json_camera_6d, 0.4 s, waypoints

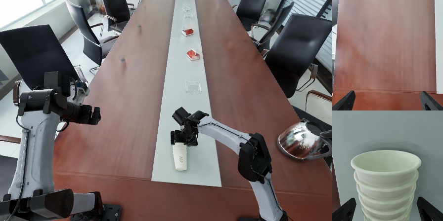R 75 178 845, -21 58 79, 98 11 19, 88. L -317 26 636, -1 20 98, 100 8 -1, 95. Camera 810, 2 -66 -75
{"right": {"position": [0.075, 0.178, 0.845], "rotation": [-0.023, -0.807, 0.591, 0.976, 0.108, 0.186], "gripper": 0.088}, "left": {"position": [-0.317, 0.026, 0.636], "rotation": [0.082, -0.977, 0.198, 0.997, 0.083, -0.007], "gripper": 0.095}}

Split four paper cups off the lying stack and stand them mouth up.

{"right": {"position": [0.070, 0.187, 0.859], "rotation": [-0.024, -0.807, 0.591, 0.975, 0.111, 0.191], "gripper": 0.088}, "left": {"position": [-0.316, 0.026, 0.636], "rotation": [0.082, -0.977, 0.198, 0.997, 0.082, -0.007], "gripper": 0.095}}
